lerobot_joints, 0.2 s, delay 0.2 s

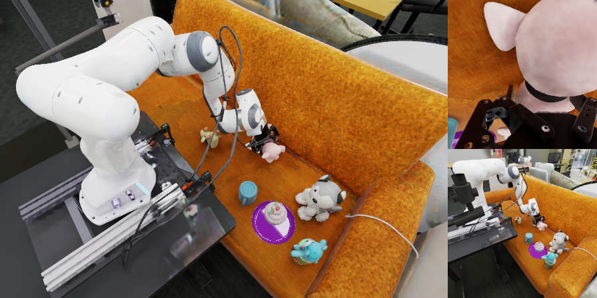R joints 25 91 -25 -81 -11 168 132, 603 -66 35, 15 -46 -87, 98 -8 21, 88. Camera 1 -451 1056, 35 43 -83, 78 -63 0
{"j1.pos": 25.4, "j2.pos": 91.3, "j3.pos": -25.2, "j4.pos": -80.6, "j5.pos": -11.1, "j6.pos": 168.1, "j7.pos": 132.2, "grip.pos": 100}

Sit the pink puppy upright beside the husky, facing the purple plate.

{"j1.pos": 24.9, "j2.pos": 91.4, "j3.pos": -24.9, "j4.pos": -79.3, "j5.pos": -12.8, "j6.pos": 165.4, "j7.pos": 132.8, "grip.pos": 50}
